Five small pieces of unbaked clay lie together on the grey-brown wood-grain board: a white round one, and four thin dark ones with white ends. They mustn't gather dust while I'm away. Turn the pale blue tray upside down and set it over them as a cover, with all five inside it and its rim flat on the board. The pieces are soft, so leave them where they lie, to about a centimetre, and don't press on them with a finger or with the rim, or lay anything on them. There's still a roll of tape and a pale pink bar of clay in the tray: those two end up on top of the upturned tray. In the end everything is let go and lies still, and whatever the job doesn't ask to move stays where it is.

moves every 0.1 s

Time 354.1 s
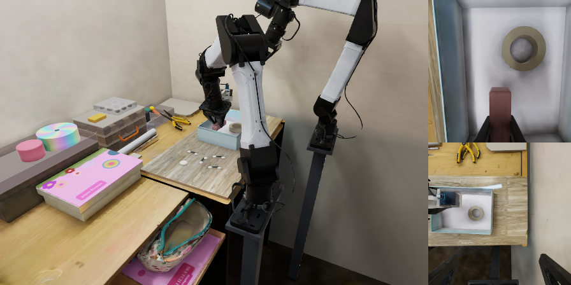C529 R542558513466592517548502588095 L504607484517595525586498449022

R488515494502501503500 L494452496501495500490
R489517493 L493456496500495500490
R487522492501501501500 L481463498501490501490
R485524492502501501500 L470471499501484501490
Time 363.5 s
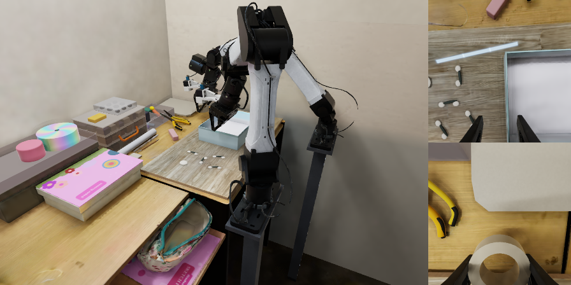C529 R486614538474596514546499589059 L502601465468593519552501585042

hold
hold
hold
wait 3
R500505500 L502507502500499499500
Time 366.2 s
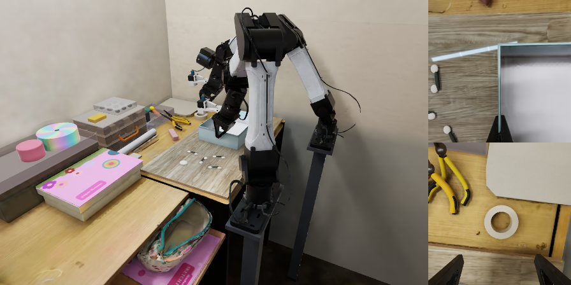C529 R491606534468593516533495594084 L503612468468593519550500587002

R513457494515484509500 L490470484499502500498
R520454490517480509506 L481465485500506500498
R518445491519479511506 L476465491501511500498
R515440492521478513505 L473473499502516500498
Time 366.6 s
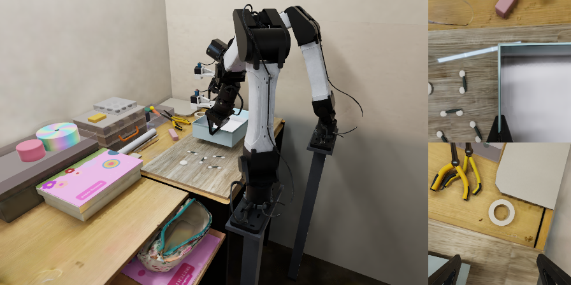C529 R498596531458588522516484597090 L496606463468593517552503585002

R514442491520477513500 L473479504502520499498
R516447490519477512500 L472480510503523499498
R517449489519477511500 L471477515505525499498
R518452488518477511500 L470475520507526500498
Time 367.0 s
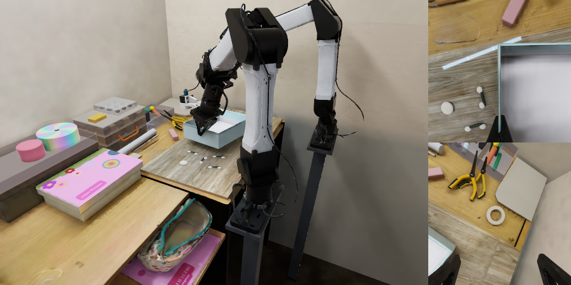C529 R503581529444579526498467595091 L486604460473595518565504576002

R518452486518476511500 L469476521507526500498
R516461482518476511500 L469479520507526500498
R514470478518476510500 L470482519506526500498
R511483472518475510500 L471483519506526499498
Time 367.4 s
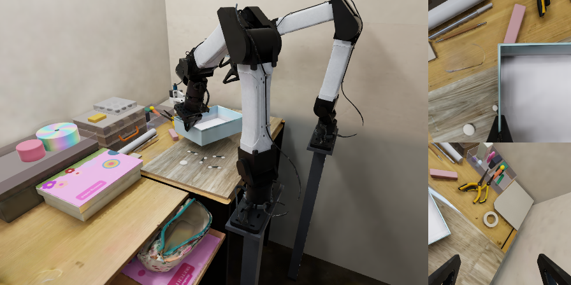C529 R508571524432569524481452585091 L475601462477594524578503562002

R508490470518475511500 L472481519507527498498
R506493470518476512500 L475478517509525493498
R505491469519476513500 L479475515511523488498
R503487470519476514500 L484473513513522482498
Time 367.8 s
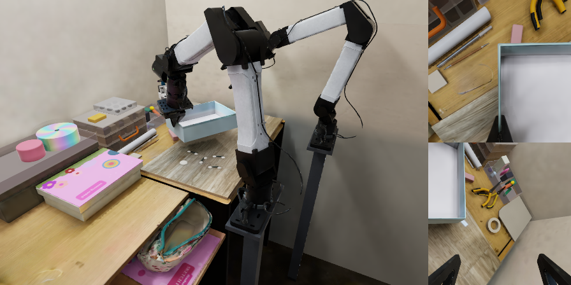C529 R511573517423561517467438571091 L463598464488594532588496547002

R503486469520476515500 L490472513514521478498
R503487467520475515500 L499475511513518479498
R504489466519475514500 L506479509511516481498
R504490465519475514500 L514483507509512486498
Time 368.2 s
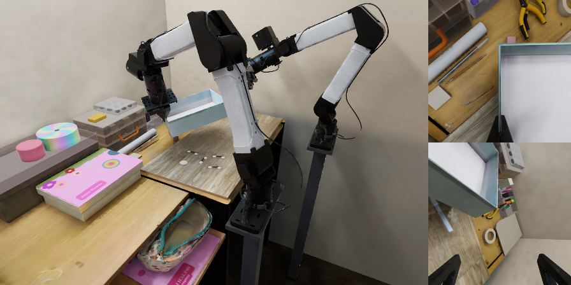C529 R513573509414551508460424551091 L457594466506592539591479536002

R505490465519475514500 L515486507507509490498
R506491463519475514500 L514487507507506493498
R507492463519475514500 L509487507507504495498
R507492463518475513500 L507487508507504496498
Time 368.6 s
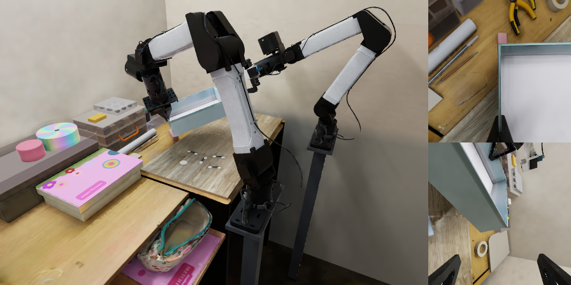C529 R514573500409542495459414528091 L459593466512591539591474532002

R507493466517476513500 L506487508507503496498
R506493472514481511500 L504487508506502497498
R507495475512484509500 L503490506505501498498
R507496477510486508500 L502494503503501499498
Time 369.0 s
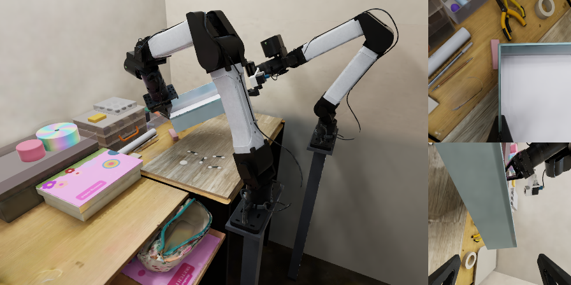C529 R515572494408536484462408510091 L460591468515589543591471529002

R507496478509487507500 L501498501
R507498480508488507500
R507498482506490506500
R508499483506491505500
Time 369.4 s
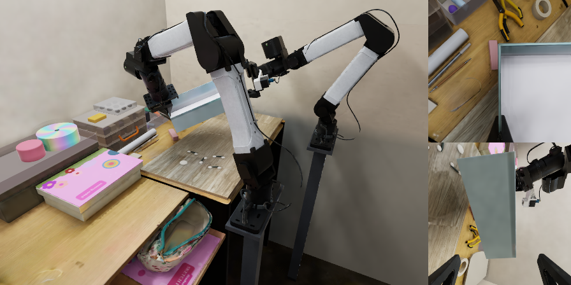C529 R515572490409533477466406500091 L461590468516588544591470528002

R508498483506491505500
R507498483505491505500
R507500486504493504500
R506500488502495503500
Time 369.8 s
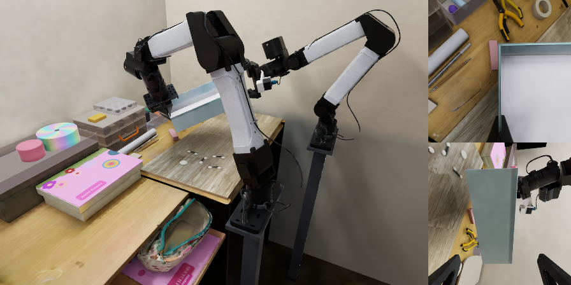C529 R516572488409532473469405493091 L461590468516588544591470528002

R506500490501497502500
R505500492500498502500
R505500492
R506500493
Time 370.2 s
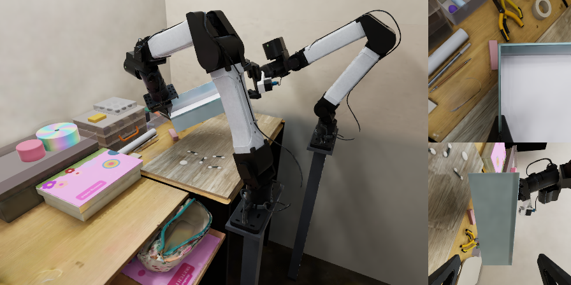C529 R516572487409531472470405492091 L461590468516588544591470528002

R504499494
R502498497
hold
R501502499
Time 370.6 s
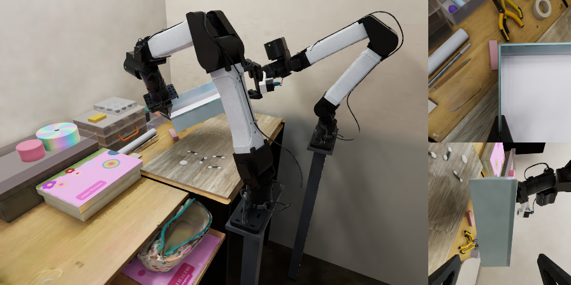C529 R517571486409530471471405491091 L461590468516588544591470528002

hold
hold
hold
hold
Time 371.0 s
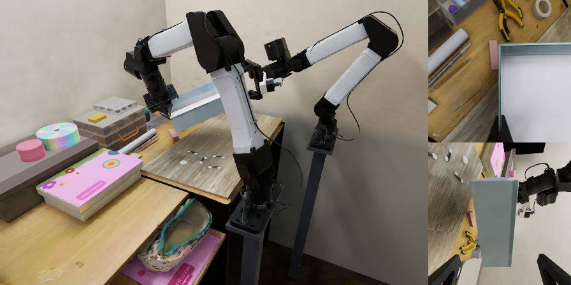C529 R517572486409530471471405492091 L461590468516588544591470528002

R494502499
R488505497
R476512495
R467518496
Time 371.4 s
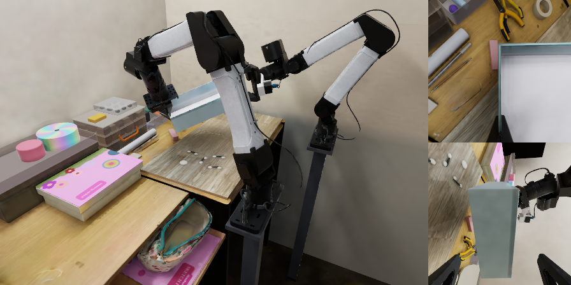C529 R514574482410531468470405492091 L461590468516589544591470528002

R467515498502504500500
R469506502503505502500
R476495507503506504500
R481492509503506505500
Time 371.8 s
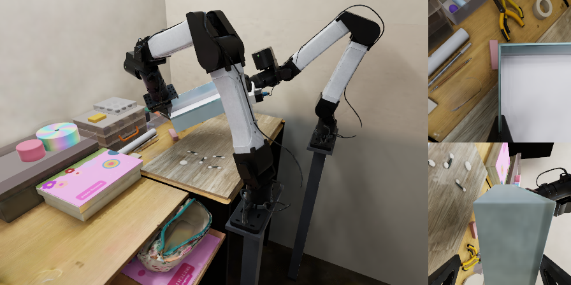C529 R507580480411533468468406492091 L461590468516589544591470528002

R486491509502505504500
R489493508502504503500
R490495507502503502460
R490496506502503501460
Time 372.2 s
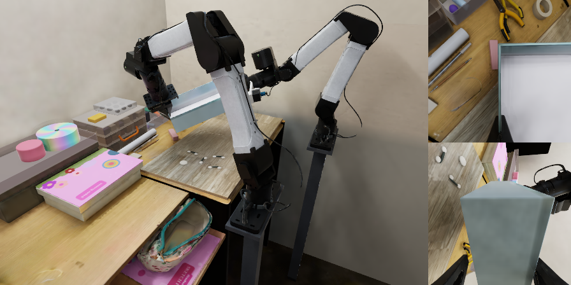C529 R506578480410530470471405492065 L460591468515589544591470528002

R491496506501502501460
R493498507501503500460
R493498507501503500460 L502499501
R493498507501503500460 L502499501
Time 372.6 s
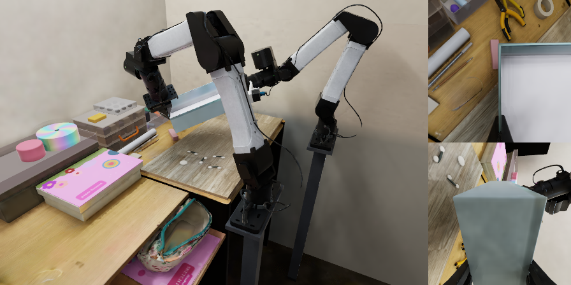C529 R505578480410530470471405492057 L460591467515589543591471528002

R493498507 L501498501500500499540
R494498506 L502498501500500499540
R496497505 L500493500501500500529
R497494502 L496489500502499501500
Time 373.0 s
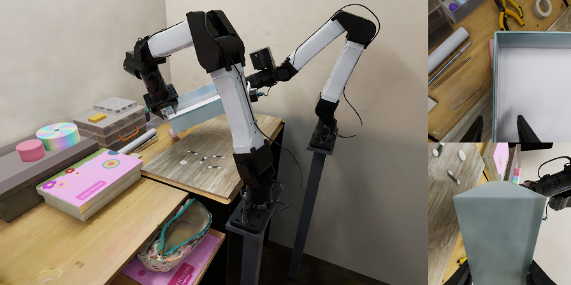C529 R504579482409532473469405492057 L461590467516588544591469528043

R498493500 L491475499506498502500
R499495499 L487463498509497504500
R500497499 L484461497510497505500
R500497499 L484460491509498506500
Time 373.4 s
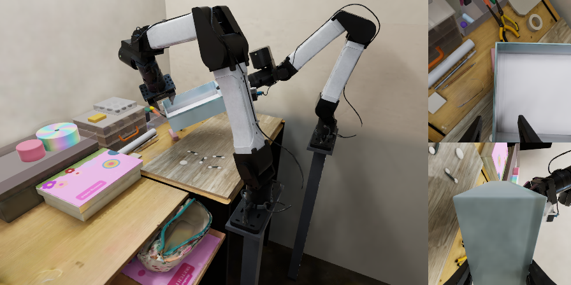C529 R504578482409532473469405492057 L458580466512585551591470529044

R500497499 L486463486508499506500
R500497499 L489474486505500505500
R500498499 L491479479502502507500
R500498499 L493481474499504508500
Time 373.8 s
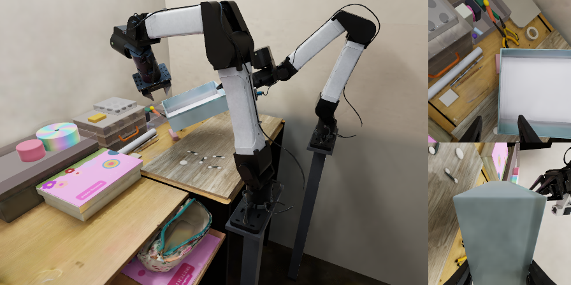C529 R504578482409532473469405492057 L455570461507582556592473529044

R500498499490502498490 L501483468497505510500
R500498499480506495490 L508483465496505511500
R500498499461512489490 L518487465494505512500
R500498499446517484490 L524494464493505511500
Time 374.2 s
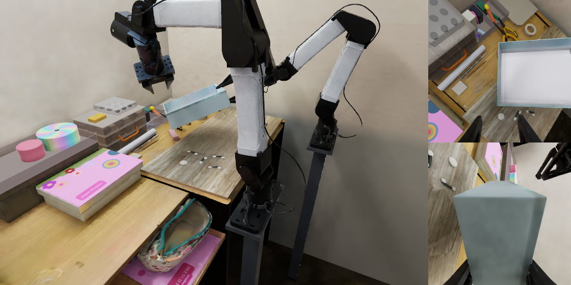C529 R504578482409531473464408515057 L460562451500582557595482526044

R500499499435520481490 L525500464492505510500
R500498499430522479490 L524502464491504510500
R500498499427523478490 L520502466491504509500
R500499499426523478490 L518502468491503509500
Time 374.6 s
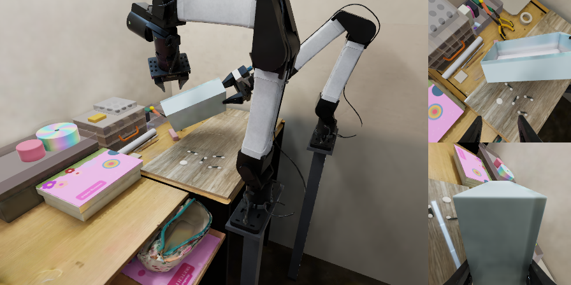C529 R504579481409531473459445573057 L470558441494584554597492522044

R500499499425523478490 L510505475492502507500
R501498499424523478490 L505508482493501504500
R501499499424523478490 L498511490494501502500
R500499499424524478490 L494512493494500501500
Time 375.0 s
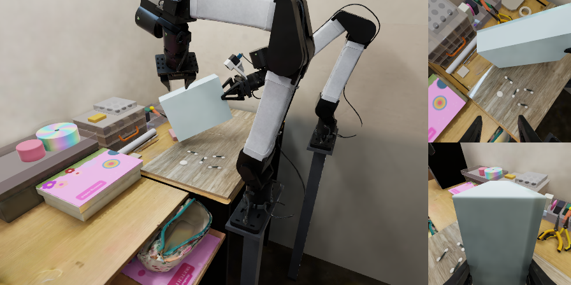C529 R504578481409531472477517596057 L474556437491585553598497521044

R500498499425524477490 L493512495495500501500
R500498499425524477490 L493511496495500501500
R500498499425524478490 L493511496495500500500
R500498499425524478490 L493510496496500500500
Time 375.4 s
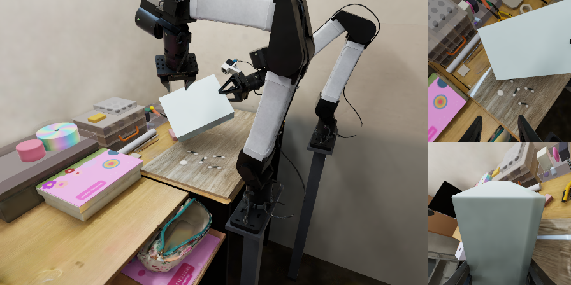C529 R504578481409531472508578561057 L473557436491585551598498521044

R500498499436520481490 L494509497496500500500
R500498499446517484490 L495508498497500500500
R501500494465512490490 L497506500
R502501489479509495490 L498503501
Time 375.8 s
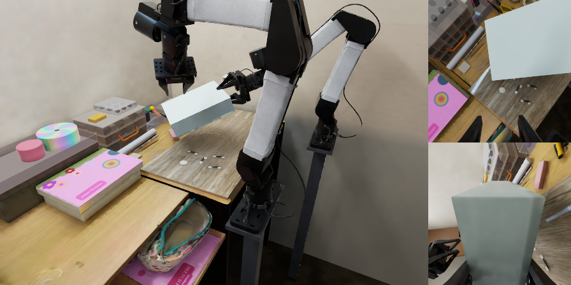C529 R504578480409531472528595514057 L472559435491587549598499521044

R504504478490509499490 L498500501
R507507471496512501490 L498499502
R509510467499515502490 L499499502
R507509470500518504490 L499499502
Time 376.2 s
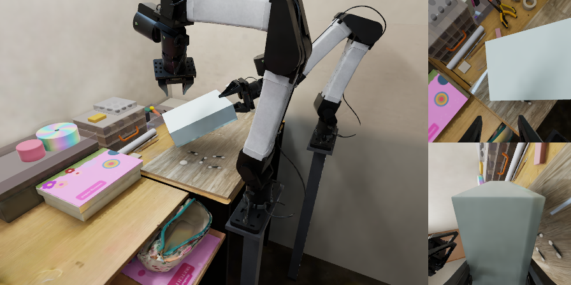C529 R506581465409532472531595507057 L472560435491587548598499521044

R505507476501521505490
R504506480501523506490
R503506482501525506490
R504510484501525505490
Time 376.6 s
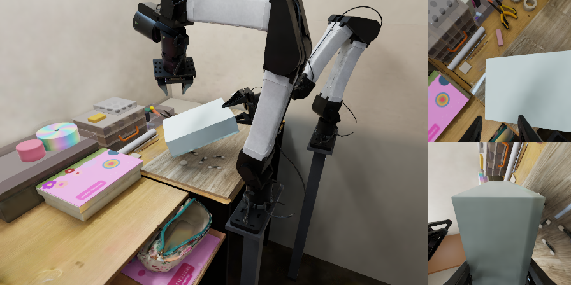C529 R508584449406529482529596505057 L472559435490587549598499521044

R503508499501522504490
R503506503501521504490
R502503503500520505490
R503505496501518504490
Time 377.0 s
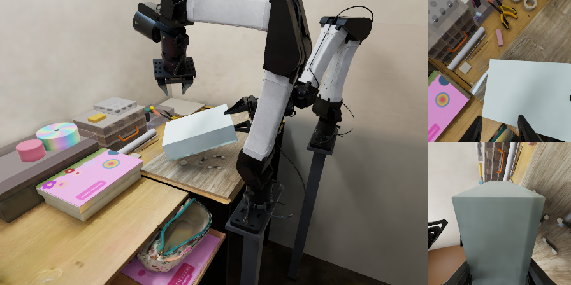C529 R509587443404528494528596502057 L472559435490587549598499521044

R502503497501514503490
R499501504500513504490
R499502507500512504490
R500507505501511503490
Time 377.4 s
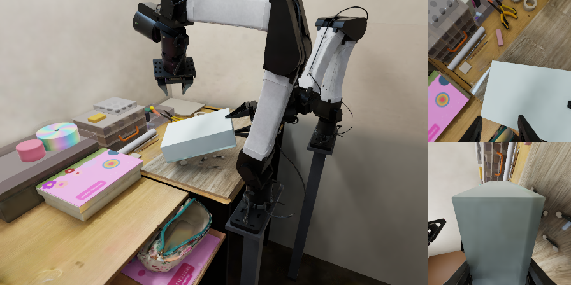C529 R510589441403526501526597499057 L472559435490587549598499521044

R501508502502509502490
R501505503501508502490
R500503505501507502490
R500504507502507502490
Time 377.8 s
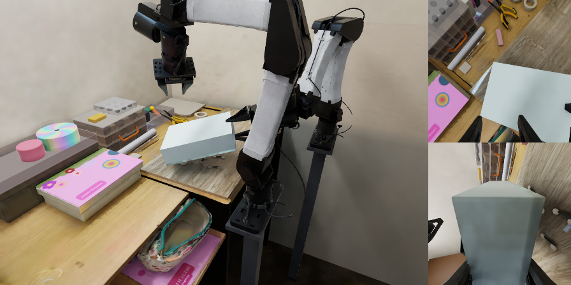C529 R510590439403525503525597498057 L472559435490587549598499521044

R500508507502506501490
R501509507502505500490
R501506507502505500490
R501504507502504501490
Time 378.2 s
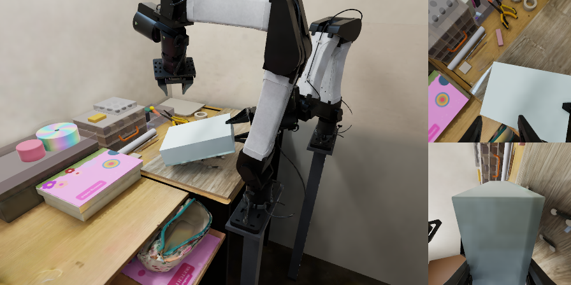C529 R510591439403525505524597497057 L472559435490587549598499521044

R502504507503504501490
R502504507503504500490
R502505508504504499490
R502505508504504499490
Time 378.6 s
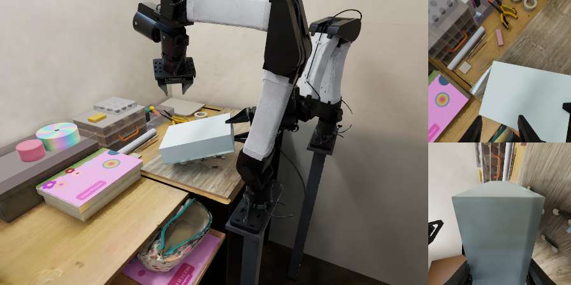C529 R509591439403523506523597496057 L472559435490587549598499521044

R502505507504503499490
R502505506503502499490
R502504504
R502503502
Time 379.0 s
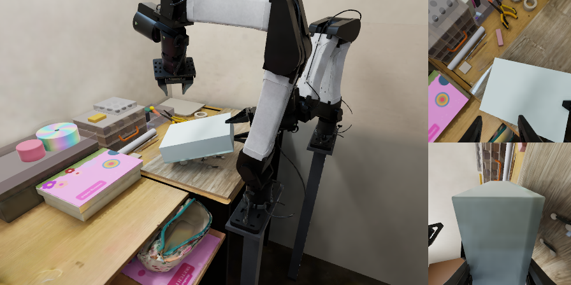C529 R509592440403523508523597497057 L472559435490587549598499521044

R502503502
R502503501
R501502500
R500501500
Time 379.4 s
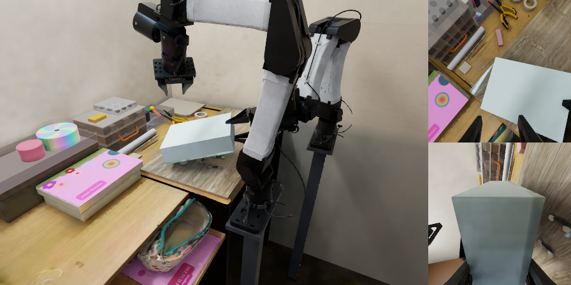C529 R510592441403524509524597499057 L472559435490587549598499521044

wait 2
R501506501
R502511502501501500490
R503518503
R502520503
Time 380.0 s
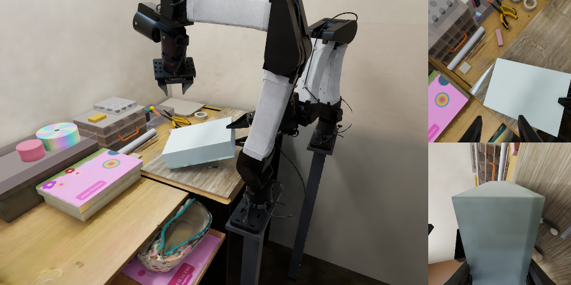C529 R511598442404526509526597500057 L472559435490587549598499521044

R501513501499501503490
R499506500498501503490
R500503500
hold
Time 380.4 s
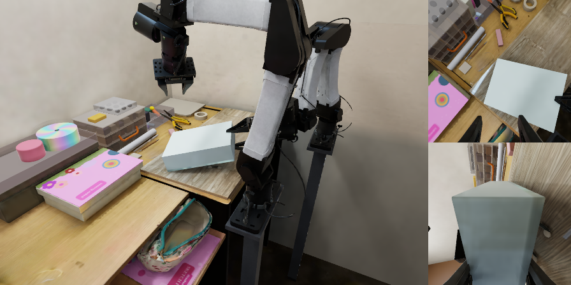C529 R511600442403524510524597499057 L472559435490587549598499521044

R501502501
R501503501
R501503500500500500514
R501502500500500500513
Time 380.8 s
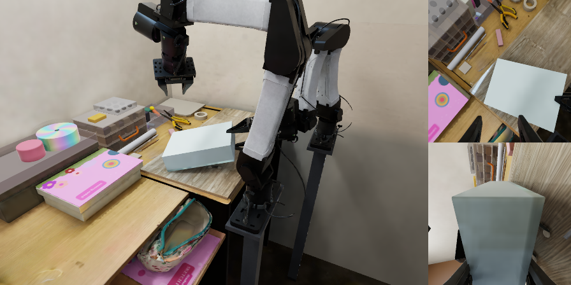C529 R511600442403523510523597498062 L472559435490587549598499521044

R502502500500500500533
R503503500501500499521
R502507500501500495511
R501510501501500491500
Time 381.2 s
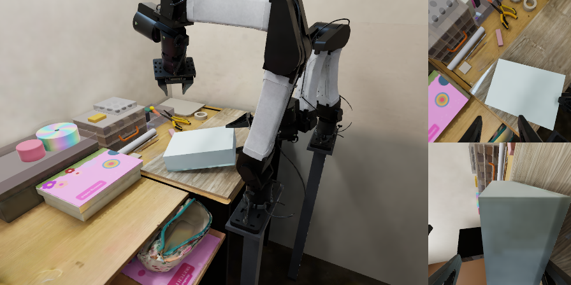C529 R511601442403523510523597499089 L472559435490587549598499521044

R499515501500500483500
R496516500498500478500
R499515498497500478500
R506520500498500479500
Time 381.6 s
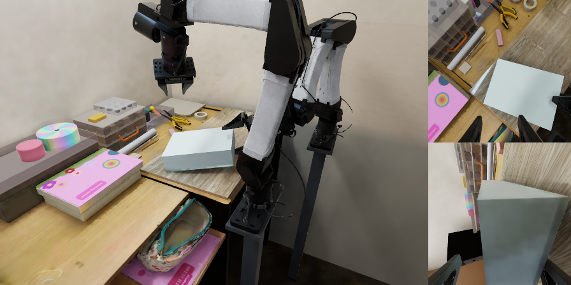C529 R509602441407536510536593497089 L472559435490587549598499521044

R517522501500499483500
R522517501501499488500
R525497500501498492500
R529482501502497493500
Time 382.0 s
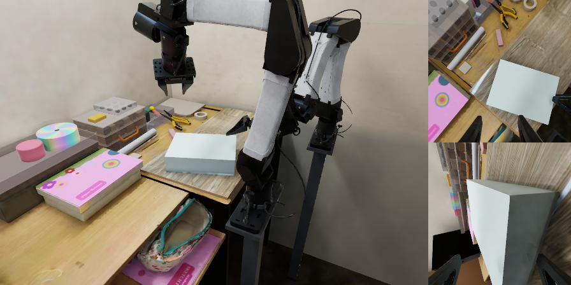C529 R515604440411545508545589498089 L472559435490587549598499521044

R522468506504496492500
R515466512508495489500
R511473515511494486500
R499479518513492484500
